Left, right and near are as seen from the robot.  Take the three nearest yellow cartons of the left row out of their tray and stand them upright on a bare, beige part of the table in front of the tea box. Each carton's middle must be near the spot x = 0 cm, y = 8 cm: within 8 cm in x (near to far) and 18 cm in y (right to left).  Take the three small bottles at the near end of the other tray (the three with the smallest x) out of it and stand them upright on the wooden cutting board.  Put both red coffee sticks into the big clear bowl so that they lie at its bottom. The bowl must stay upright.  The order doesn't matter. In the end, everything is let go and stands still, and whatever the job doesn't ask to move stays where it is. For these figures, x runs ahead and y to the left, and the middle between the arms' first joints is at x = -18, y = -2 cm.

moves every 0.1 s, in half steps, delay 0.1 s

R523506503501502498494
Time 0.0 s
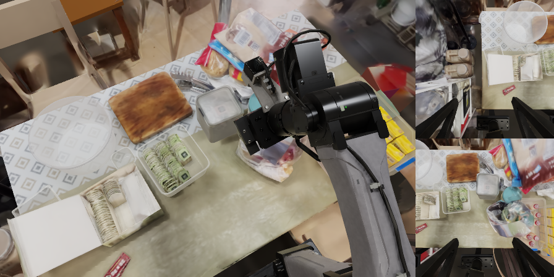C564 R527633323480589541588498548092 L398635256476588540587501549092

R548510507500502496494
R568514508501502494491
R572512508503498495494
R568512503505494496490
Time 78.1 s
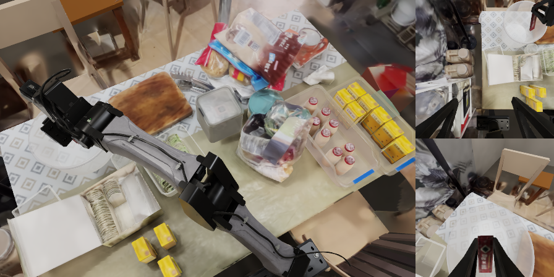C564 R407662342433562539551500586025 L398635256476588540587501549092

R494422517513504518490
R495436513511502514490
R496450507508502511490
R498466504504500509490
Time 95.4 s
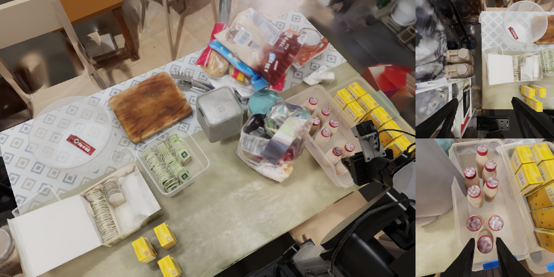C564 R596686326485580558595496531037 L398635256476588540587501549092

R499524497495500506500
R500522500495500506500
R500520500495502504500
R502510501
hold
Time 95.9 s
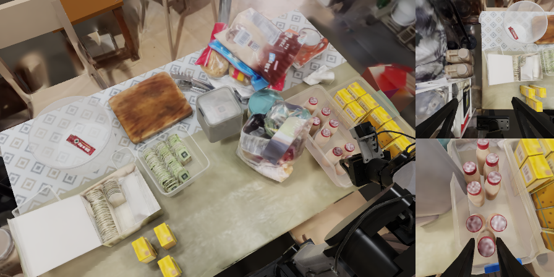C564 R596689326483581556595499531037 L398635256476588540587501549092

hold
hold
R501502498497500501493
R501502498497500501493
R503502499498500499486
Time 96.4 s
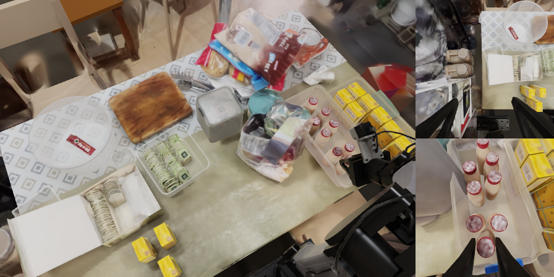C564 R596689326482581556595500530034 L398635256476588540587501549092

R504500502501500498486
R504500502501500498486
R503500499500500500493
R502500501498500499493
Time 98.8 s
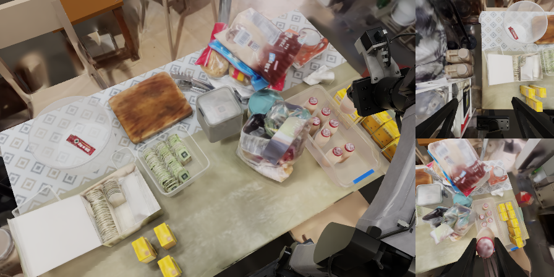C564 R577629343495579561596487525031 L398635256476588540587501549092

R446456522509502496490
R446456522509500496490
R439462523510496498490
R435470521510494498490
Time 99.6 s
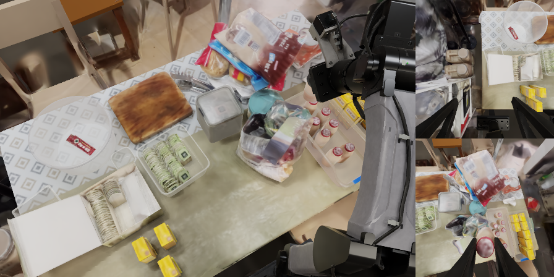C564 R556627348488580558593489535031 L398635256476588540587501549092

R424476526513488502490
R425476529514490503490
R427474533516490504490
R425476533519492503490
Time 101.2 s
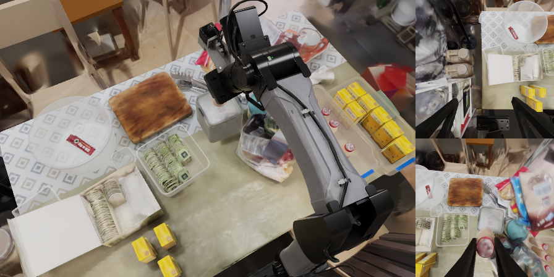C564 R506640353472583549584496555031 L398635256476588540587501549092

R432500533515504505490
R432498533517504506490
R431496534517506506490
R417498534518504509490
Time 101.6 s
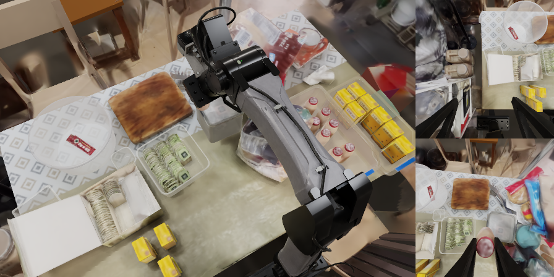C564 R495646354472584547583496556031 L398635256476588540587501549092

R429490533518504509490
R427484537520504510490
R425476541520506513490
R411476542520504513490
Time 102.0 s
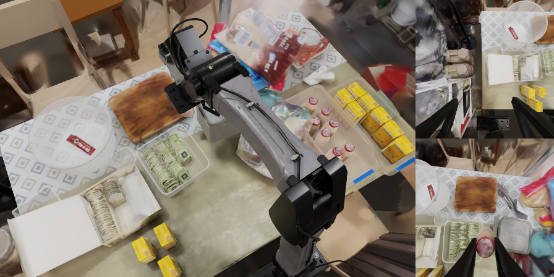C564 R484654355473586544582497557031 L398635256476588540587501549092

R423474537520504513490
R424478535519504512490
R422478534519504512490
R411480538519504512490
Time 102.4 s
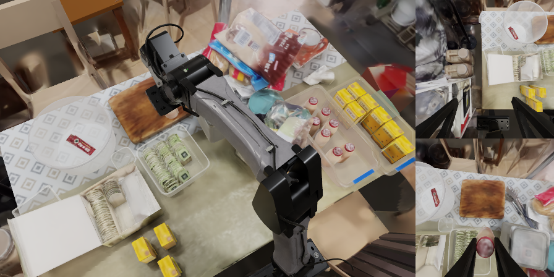C564 R474658356472586543582498557031 L398635256476588540587501549092

R406490535518504514490
R407498533516504513490
R416496533516504513490
R422502539518504514490
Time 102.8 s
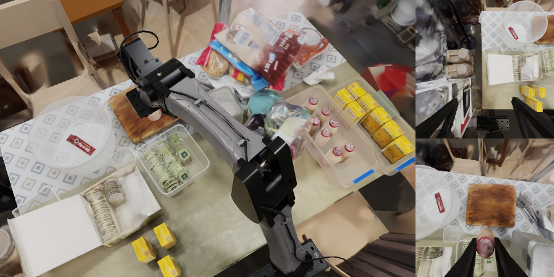C564 R461664357471586542581498558031 L398635256476588540587501549092

R428510540518504514490
R428520540518504514490
R441504537518504514490
R450502537520504514490
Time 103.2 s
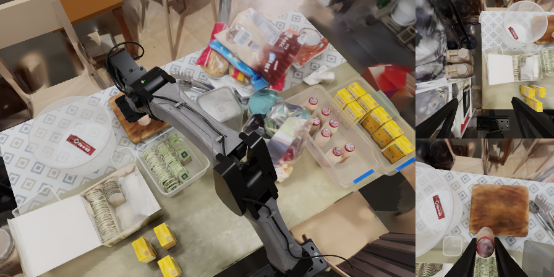C564 R453674359472587541581499558031 L398635256476588540587501549092

R459496537521504515490
R461498541522504514490
R465512534519504512490
R470514527516504508490
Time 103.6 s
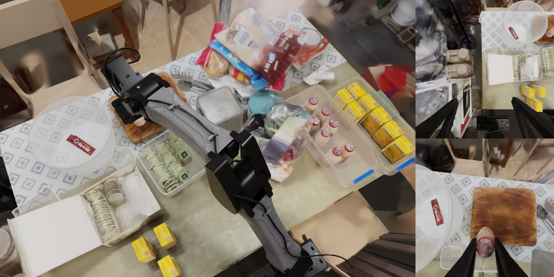C564 R449678361469585543581500558031 L398635256476588540587501549092

R476512521514504507490
R476502521516502508490
R477498522516502508490
R480498521516502508490
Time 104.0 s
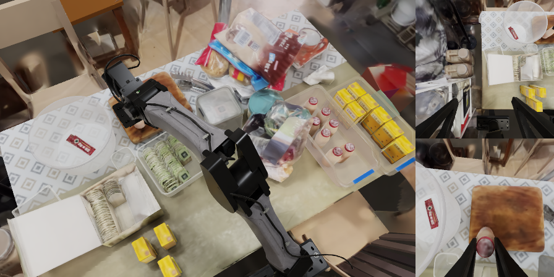C564 R449683361470585543582500558031 L398635256476588540587501549092

R480498521516502508490
R481500520514502507490
R482500518512502506490
R486500515511502505490
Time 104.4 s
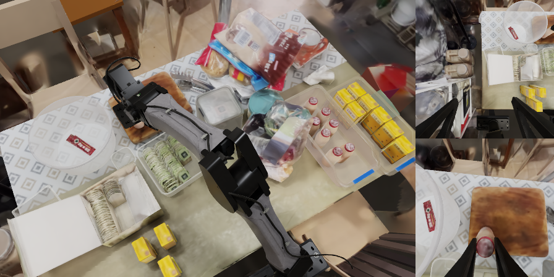C564 R448685362468584545582500558031 L398635256476588540587501549092

R486500513511502505490
R487500512510502503490
R490500511510502503490
R491500509508502502490
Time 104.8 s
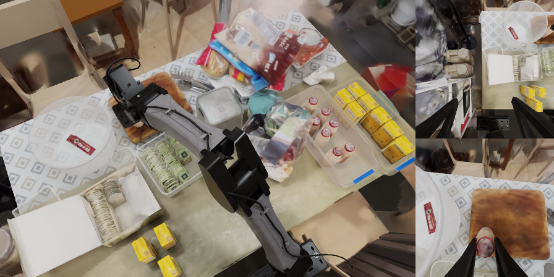C564 R447685363467583546582500557031 L398635256476588540587501549092

R491500509508502502490
R492500507506502501490
R495500506
R497500505
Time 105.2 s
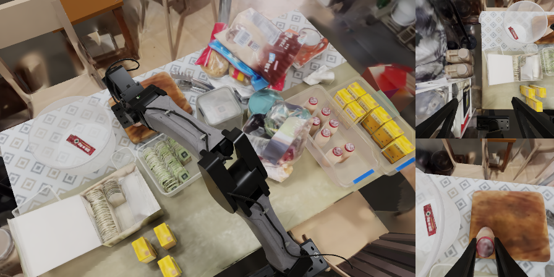C564 R446685363467581548582499557031 L398635256476588540587501549092

R497500505
R498500504
hold
hold
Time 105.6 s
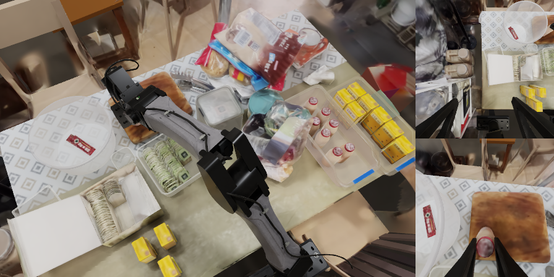C564 R446685364467581549582499557031 L398635256476588540587501549092

hold
hold
R500500500500500500514
R500500500500500500511
R500500500500500500507
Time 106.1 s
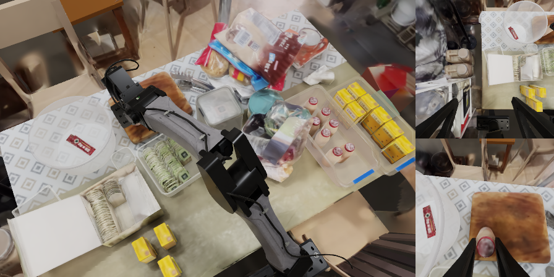C564 R446685364467581549582499557038 L398635256476588540587501549092

R500496500
R500494500
R500494500
R505468489
R512442481
R527404469
R542366457500502500500
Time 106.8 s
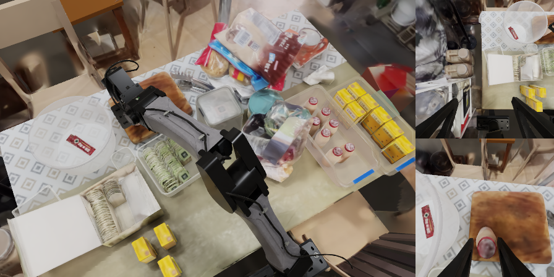C564 R447686363469582548582498557042 L398635256476588540587501549092

R540366462
R555366467504508505500
R570384473504514505500
R579408473502516501500
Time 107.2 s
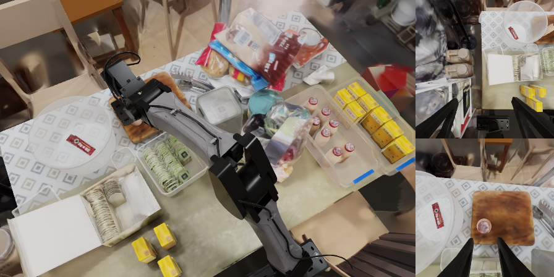C564 R450674360469581549583499555042 L398635256476588540587501549092

R594424474501520498500
R605432479501522498500
R612438483501524498500
R616434485501526498500
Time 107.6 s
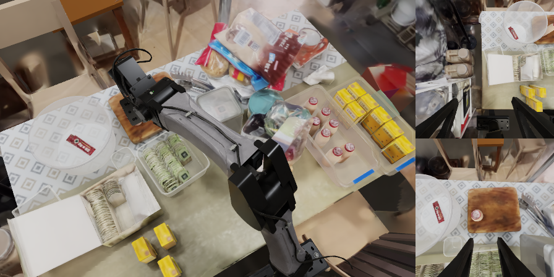C564 R460667357473581552587498549042 L398635256476588540587501549092

R614430484503526499500
R614432479503526499500
R591442479501520498500
R591444479501520498500
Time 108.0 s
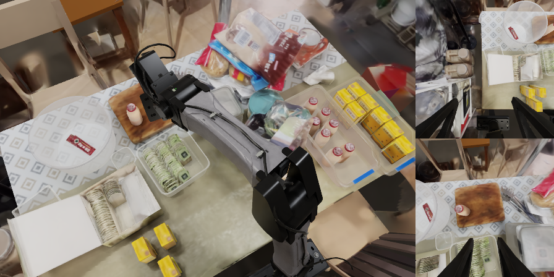C564 R475661356481581556593497537042 L398635256476588540587501549092

R597448478501520498500
R612448474500524496500
R595448477501520498500
R593444476501520498500
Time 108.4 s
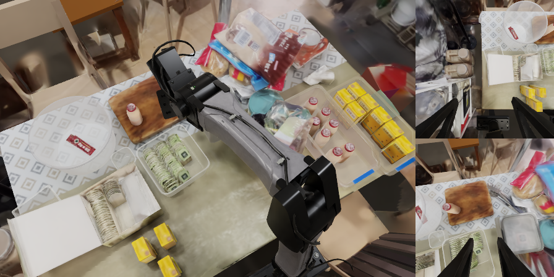C564 R486657356487581558596496527042 L398635256476588540587501549092

R596450470499520497500
R610452469498524495500
R593456471500520496500
R592454469499520497500
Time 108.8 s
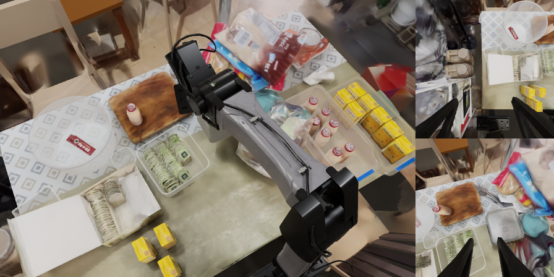C564 R498652355493580559598496518042 L398635256476588540587501549092

R596456466499520497500
R610456464497524496500
R593460467497518496500
R592460464498520495500
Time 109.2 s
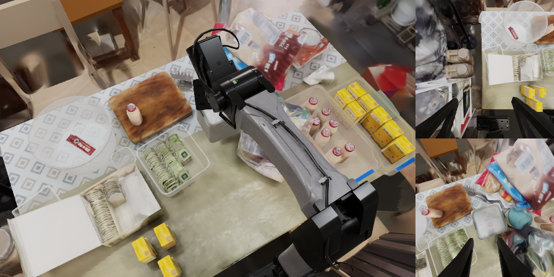C564 R507649354498580560599496509042 L398635256476588540587501549092

R594464460498520495500
R609462459498524495500
R592464461497520496500
R591464459499522497500
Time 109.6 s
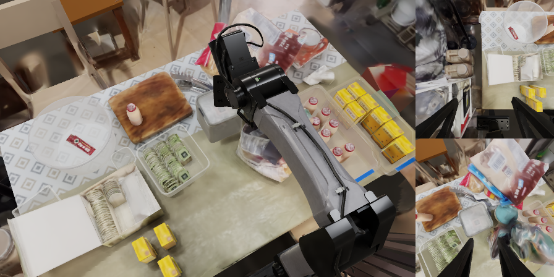C564 R519646353505580559600494499042 L398635256476588540587501549092

R592470457497524496500
R606468455497528496500
R589470458497522496500
R586474454497524496500
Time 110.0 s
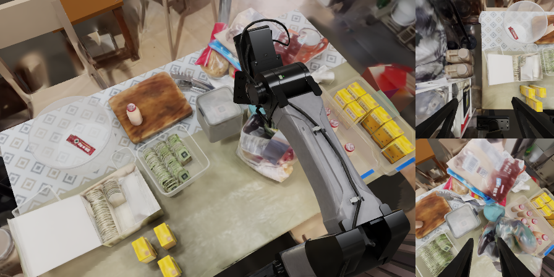C564 R533643352514580558599494486042 L398635256476588540587501549092

R589476453497524496500
R601478451498530495500
R586478454498524495500
R581480451497526496500
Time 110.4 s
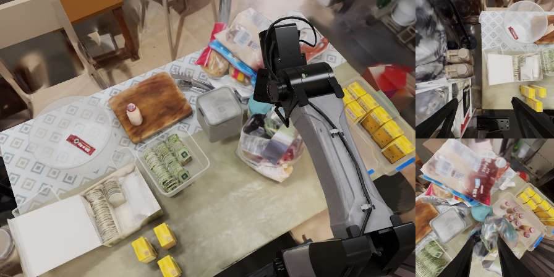C564 R543642351521580556597493475042 L398635256476588540587501549092

R585484451497528496500
R601484448496534495500
R607484444496536495500
R602484444496534495500
